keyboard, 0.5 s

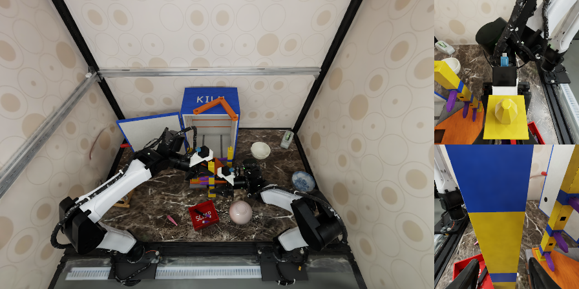R -21 721 377, -98 18 1, 1 2 100, 54. L -28 610 377, 88 47 -1, -2 0 -100, 22. Camera 907, 0 77 64, 100 0 0

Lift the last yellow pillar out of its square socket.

R> x1 L> x22
